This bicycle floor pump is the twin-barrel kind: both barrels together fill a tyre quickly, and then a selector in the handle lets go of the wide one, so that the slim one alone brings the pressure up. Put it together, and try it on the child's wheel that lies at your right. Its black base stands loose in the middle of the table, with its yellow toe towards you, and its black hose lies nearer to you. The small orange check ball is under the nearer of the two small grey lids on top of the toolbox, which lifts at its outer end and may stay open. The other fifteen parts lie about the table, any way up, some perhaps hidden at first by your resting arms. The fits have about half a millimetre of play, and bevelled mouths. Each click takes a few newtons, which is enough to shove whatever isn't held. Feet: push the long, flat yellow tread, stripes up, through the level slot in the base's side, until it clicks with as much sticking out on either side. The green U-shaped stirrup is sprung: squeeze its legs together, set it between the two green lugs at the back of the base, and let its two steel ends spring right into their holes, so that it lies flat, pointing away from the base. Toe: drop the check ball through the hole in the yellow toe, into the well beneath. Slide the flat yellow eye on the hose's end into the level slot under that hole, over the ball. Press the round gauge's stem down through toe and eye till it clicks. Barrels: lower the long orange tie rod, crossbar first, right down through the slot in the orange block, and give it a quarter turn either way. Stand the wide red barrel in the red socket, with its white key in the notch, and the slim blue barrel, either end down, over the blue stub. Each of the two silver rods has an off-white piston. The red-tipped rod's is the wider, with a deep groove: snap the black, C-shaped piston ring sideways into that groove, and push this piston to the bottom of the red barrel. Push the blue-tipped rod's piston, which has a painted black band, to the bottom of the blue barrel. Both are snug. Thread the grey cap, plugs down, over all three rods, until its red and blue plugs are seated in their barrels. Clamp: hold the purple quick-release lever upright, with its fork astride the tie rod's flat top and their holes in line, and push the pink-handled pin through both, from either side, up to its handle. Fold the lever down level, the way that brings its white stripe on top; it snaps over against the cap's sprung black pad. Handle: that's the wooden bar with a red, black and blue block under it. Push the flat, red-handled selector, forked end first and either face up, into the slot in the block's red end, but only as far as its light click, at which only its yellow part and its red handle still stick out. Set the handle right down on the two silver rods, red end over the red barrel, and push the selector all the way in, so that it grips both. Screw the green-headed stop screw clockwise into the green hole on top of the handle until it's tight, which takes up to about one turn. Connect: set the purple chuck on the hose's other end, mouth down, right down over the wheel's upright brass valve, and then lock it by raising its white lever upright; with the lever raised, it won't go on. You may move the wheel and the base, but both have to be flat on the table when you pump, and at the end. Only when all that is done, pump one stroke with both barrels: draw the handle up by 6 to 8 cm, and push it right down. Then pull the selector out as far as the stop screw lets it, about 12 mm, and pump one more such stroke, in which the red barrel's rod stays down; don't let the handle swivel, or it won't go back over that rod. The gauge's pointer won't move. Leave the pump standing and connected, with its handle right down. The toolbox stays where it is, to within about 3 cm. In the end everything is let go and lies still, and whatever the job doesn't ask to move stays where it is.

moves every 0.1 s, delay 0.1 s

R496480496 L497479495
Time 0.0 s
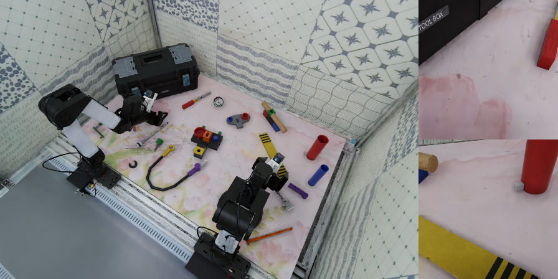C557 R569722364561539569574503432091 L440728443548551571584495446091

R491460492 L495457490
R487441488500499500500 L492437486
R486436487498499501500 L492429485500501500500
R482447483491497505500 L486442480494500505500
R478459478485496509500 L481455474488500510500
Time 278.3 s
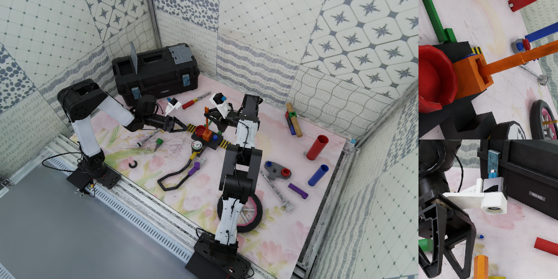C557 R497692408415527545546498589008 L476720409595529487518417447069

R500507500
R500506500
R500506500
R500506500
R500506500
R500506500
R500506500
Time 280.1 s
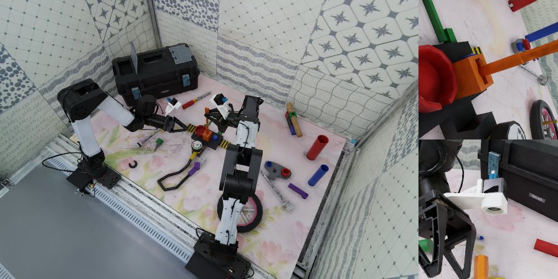C557 R498692408414525545546498589008 L476720409595529487518417447069

R502511502495502498492
R501513502494502498492
R502516502493502498492
R502518502493502498492
R502520502493502498492
R502522502493502498492
R501524502493502498492
R501526502493502498492
R501528502493502498492
R501528502493502498492
R501528502493502498492
R500528502493502498492
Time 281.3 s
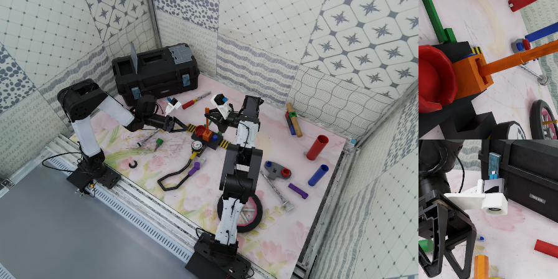C557 R498692408414525545546498589008 L476720409595529487518417447069

R501528502493502497492
R500528502493502497492
R500528502493502497492
R501528502493502497492
R501528502493502497492
R501524502494503498492
R500520501495503498492
R501516501495504499492
R500512500496504499492
R500508500496505499492
R500503500497505499492
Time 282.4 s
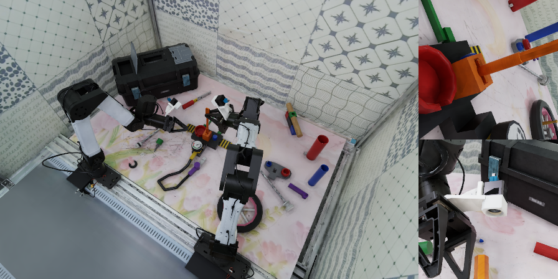C557 R498692407414523546546497589008 L476720409595529487518417447069

R500503501496505498492
R500499501497504499492
R499497500498503499492
R499499500497502499492
R499500499497502499492
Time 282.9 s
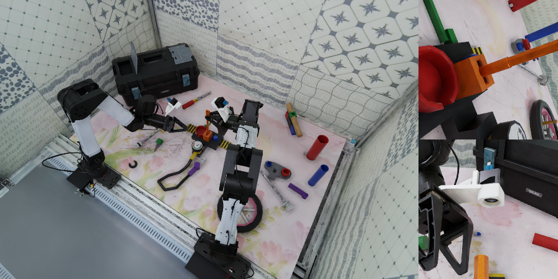C557 R498696408416525548549498587008 L476720409595529487518417447069

R500502499497502499492
R500504499496502499492
R500506499495502499492
R500504499496502499492
R500504499496502499492
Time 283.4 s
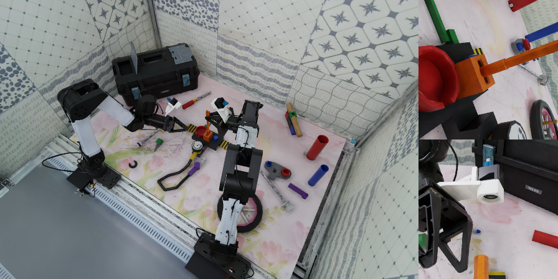C557 R498697408416526548549499587008 L476720409595529487518417447069

R500504499496502499492
R499503499496502500492
R499502499497502500492
R499502500497501500492
R499500500497501500492
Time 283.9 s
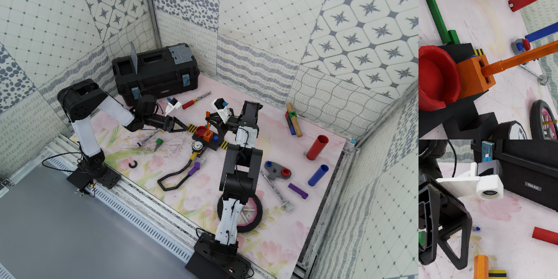C557 R498698407417526549550499586008 L476720409595529487518417447069

R499499500497501500492
R499499500497501500492
R499499500497501500492
R499499500497501500492
R499499500497501500492
R499499500497501500492
hold
R499497500
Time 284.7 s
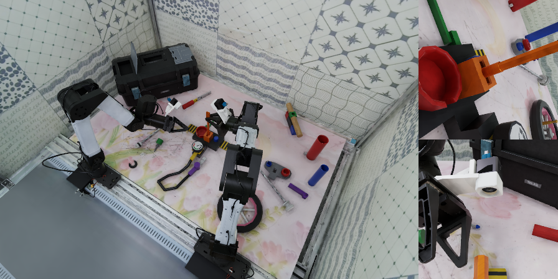C557 R499699407417528549551501586008 L476720409595529487518417447069

R499496500
R499495500
R499496500
R498496500
R499495500
R499496500
R499496500
R499496500
R499496500
R499495500
R499499499
R499502499
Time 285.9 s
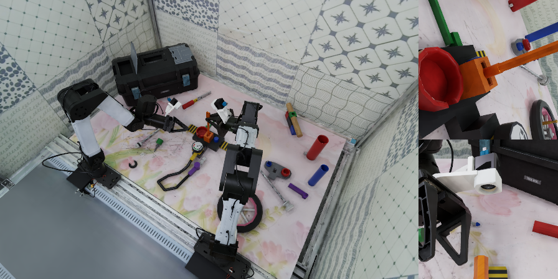C557 R499699407418529549552502586008 L476720409595529487518417447069

R500504500500500500493
R501507500
R501510499499500500493
R501513499
R502516499498501500493
R502519499
R502522499
R502524499497501499493
R502527499496502499493
R503529498495502499493
R503530498495502499493
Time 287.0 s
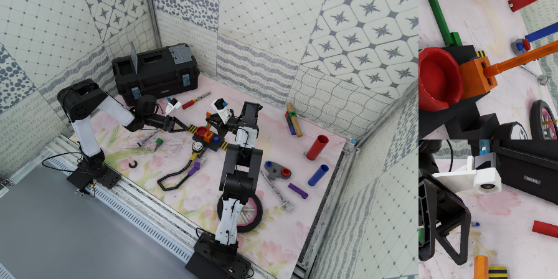C557 R499699407418528549552502586008 L476720409595529487518417447069

R503532498493502498493
R503534498492503498493
R503534498492503498493
R503533498492503498493
R503533498492503498493
R503533498492503498493
R503533498492503498493
R503533498492503498493
R503533498492503498493
R503532497492502499493
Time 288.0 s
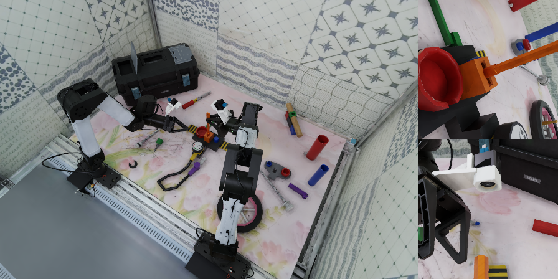C557 R499700407418528549552501586008 L476720409595529487518417447069

R503531497492502498493
R503531497492502498493
R503530498493503498493
R503530498493503498492
R503530498493503498492
R503529498492503498492
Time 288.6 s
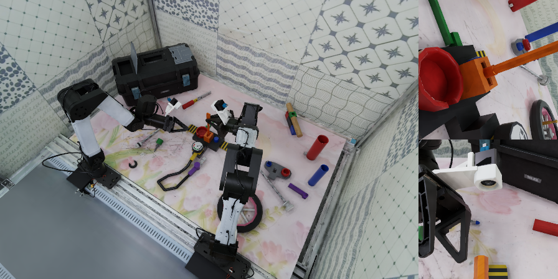C557 R499701407418528549552501586008 L476720409595529487518417447069

R503528498492503498493
R503528498492503498493
R503528498492503498493
R502520498495503499514
R502513498497502499512
R500505497500502500510
R498486500507500500500
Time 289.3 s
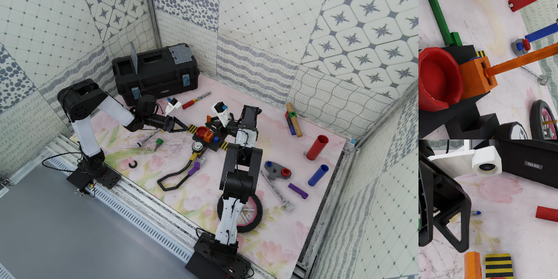C557 R499706406419532549554508584019 L476720409595529487518417447069

R498481502510499500500
R498478503511499499500
R499478503512498499500
R498479502511498499500
R499478502511498499500
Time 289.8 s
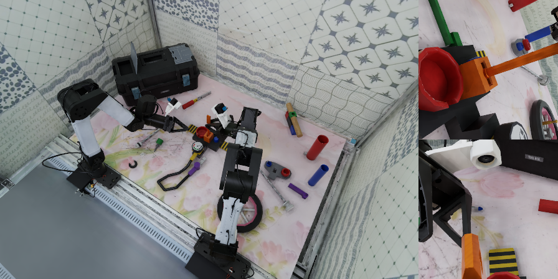C557 R499706406419532550555510583019 L476720409595529487518417447069

R499479502511498499500
R498479502511498498500
R498479502511498498500
R498479502511498498500
R499479502511498498500
R499479502511498498500
R499479502511498498500
R499479502511498498500
R499479502511498498500
R499480502511498499500
R499483501509498499500
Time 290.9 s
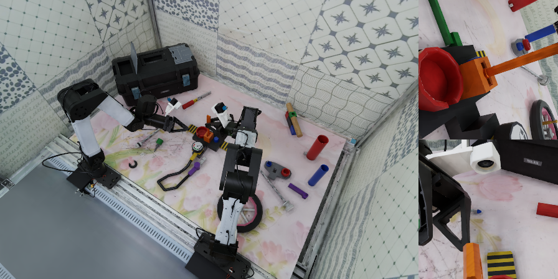C557 R499704407419530551555505583019 L476720409595529487518417447069

R498490500506498500500
R498496498503498500500
R498498498
R498498498
R498498498
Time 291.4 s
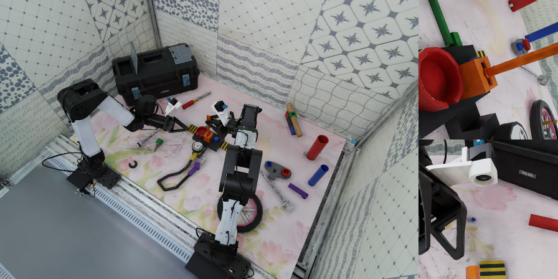C557 R499702407420529552555501584019 L476720409595529487518417447069

R498498498
R498498498
R498498498
R498498498
R498499498
R499499499
hold
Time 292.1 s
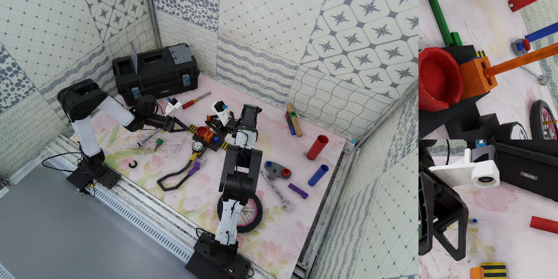C557 R499701407419528551554501584019 L476720409595529487518417447069

hold
hold
R500500500500500501480
R499500500500500501480
R500500500500500500494
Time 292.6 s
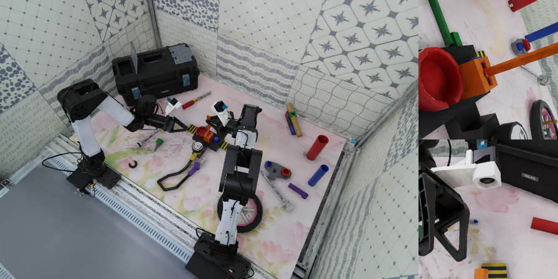C557 R499701407419528551553500585006 L476720409595529487518417447069

R500501499499500501495
R500501499499500501495
hold
R500504499498507500495
R501508499497513500495
R501508500496514500495
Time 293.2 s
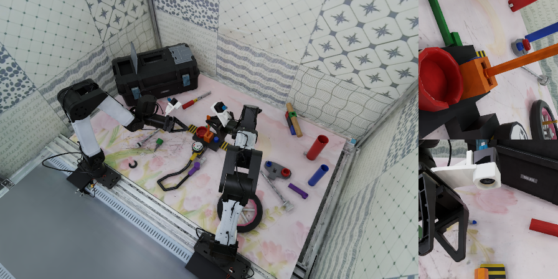C557 R499701406421527554556498583006 L476720409595529487518417447069

R502509504494519501495
R503510506494523501495
R503510506495527501495
R504511506494528502495
R506511506494529502495
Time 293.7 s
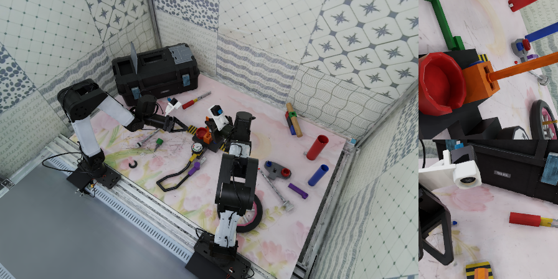C557 R498701405436528571574497568006 L476720409595529487518417447070

R506512506494530503495
R507512506494530503495
R507513505494530502495
R508513505495531502495
R508514504495531502495
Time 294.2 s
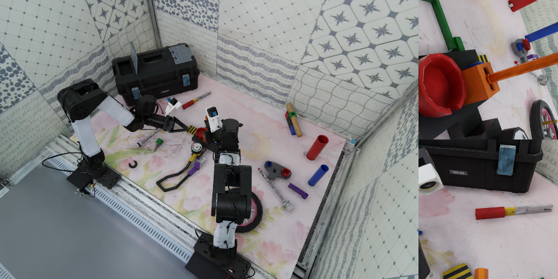C557 R498701406461529588591497541006 L476720409595529487518417447070

R510514503495531502495
R511514503495531502495
R512514502496532502495
R513514501496532501495
R514513499497532501495
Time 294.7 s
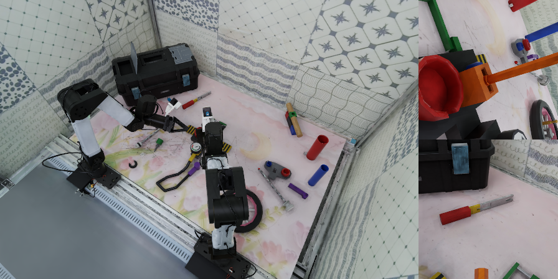C557 R497701407491529595599497511006 L476720409595529487518417447070

R514513499497532501495
R515512500497533501495
R516512502497533500495
R516511502497534500495
R516510502498534500495
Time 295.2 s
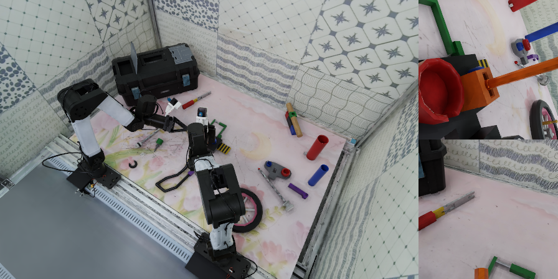C557 R497701406521529593598498479006 L476720409595529487518417447070

R515510501498534500495
R515509500499533499495
R515509499499526499495
R514509497499518499495
R514509497499512499495
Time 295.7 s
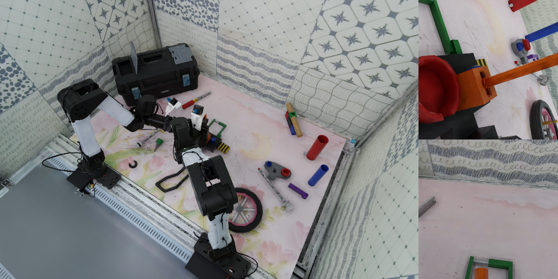C557 R498701407544530585589499454006 L476720409595529487518417447070

R512509498498510498495
R511509498498508497495
R511509499498508497495
R511509499498508496495
R511509499498508496495
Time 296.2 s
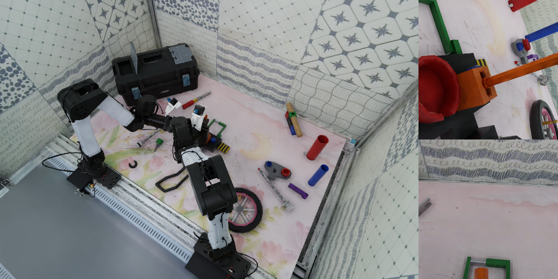C557 R498701407545530584588500453006 L476720409595529487518417447070

R511509499498508496495
R511509499498508497495
R511509499498508497495
R511509499497507497495
R510509499497506497495
R510509499497506497495
R510509498498506497495
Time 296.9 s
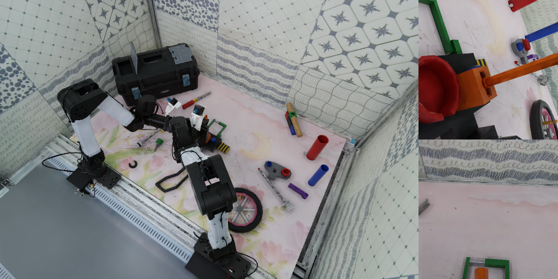C557 R498701407546530583587500451006 L476720409595529487518417447070

R510509498498506497495
R510509498498506497495
R511509498498506497495
R511509499498506497495
R509509499497505497495
R508509499497504497495
R508508499497504497495
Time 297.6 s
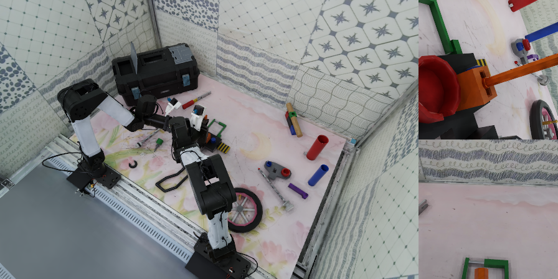C557 R498701407547529583587500450006 L476720409595529487518417447070

R508509499497504497495
R508508499497504497495
R508509499497504497495
R503504499499502499495
R498499500500499500495
R498500500500499500522
R500500500500500500522
R501500500500500500517
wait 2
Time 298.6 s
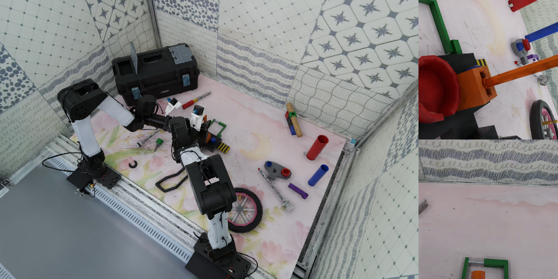C557 R498701406547529583587500450027 L476720409595529487518417447070

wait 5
R495497491 L487504506503502505500
R490494481 L473508512506503509500
R488492477 L468509514508504511500
R491482468501501501540 L479505506506505508500
R498475463503502502540 L490506495503506505500
R504477464502503501522 L497506490500506503500
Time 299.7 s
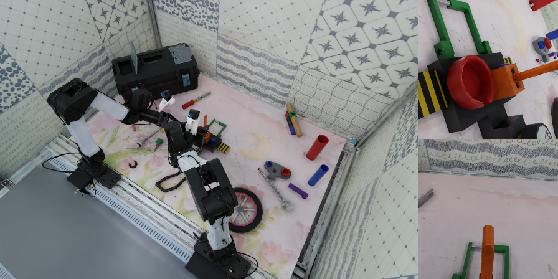C557 R494699398545531584588498453066 L467722415592538490525423441070

R512478464501504501500 L499503492499504502500
R519481464500504501500 L500501494500503501500
R524483460499504501500 L500499496
R531485464499504501500 L501498496
R537488469498505501500 L501498496
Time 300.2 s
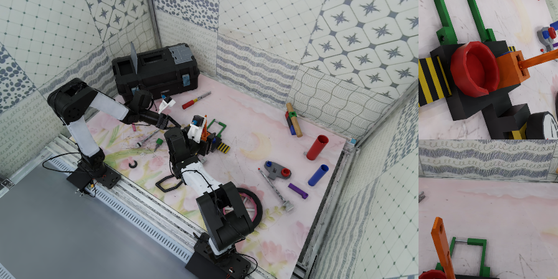C557 R500691385546530584588501452067 L467723414591540488526423441070

R540493473496504501500 L501498497
R542498478495503501500 L501497497
R540500482495501502500 L501497497
R539502485494500502500 L501497497
R538503487494499502500 L502497497
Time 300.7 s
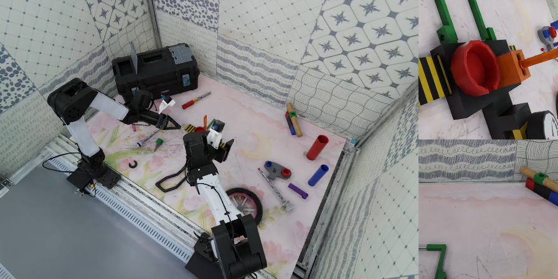C557 R518687376552534578583501444067 L467724414591540488526423441070

R537503489494498502500 L502497497
R536504490495497502500 L502497497
R536504491495497502500 L502497497
R535503492495496502500 L502497497
R534502493495496502500 L502497497
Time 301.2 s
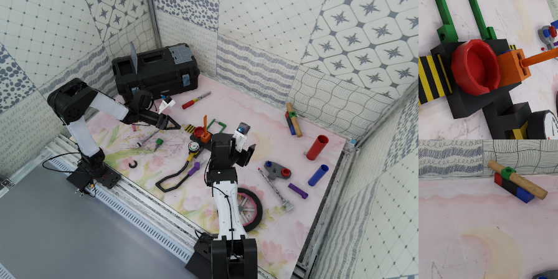C557 R538688371555540574580500440067 L466724414591540488526423441070

R533501493496496503500 L502497497
R532498494497496503500 L502497497
R533494496498496503500 L502497498
R534490498498495502500 L501497499
R535488500499495502500 L501498500
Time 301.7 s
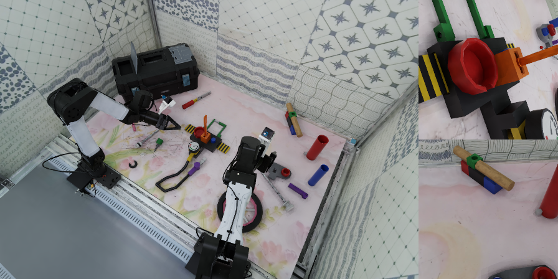C557 R556691366556547568578499437067 L467723413591540487525423441070

R534490501499495502500
R534493501498495502500
R535493502498495502500
R536492502499496501500
R537493504499496501500
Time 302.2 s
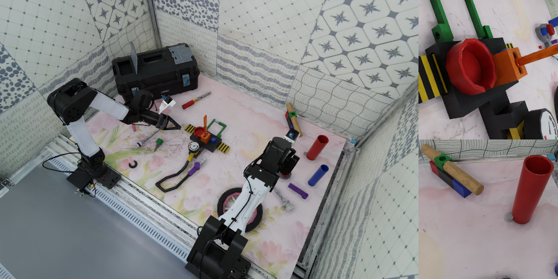C557 R574691363555553565576499436067 L467723413591540486525423441070

R537495506499496501500
R539496508499496501500
R538498512500496500500
R537501516500497500500
R534502519501497500500
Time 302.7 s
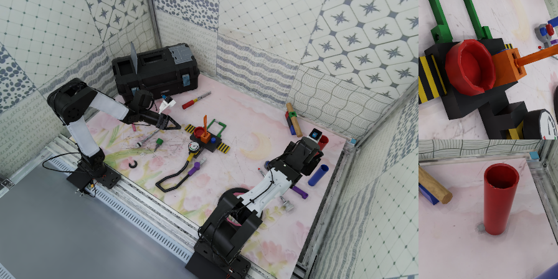C557 R590694363553558562576499435067 L467723413591540486525423441070

R525497517502497499500
R522494516503497497500
R519492517504497496500
R520492518504498496500
R518494517504498497500
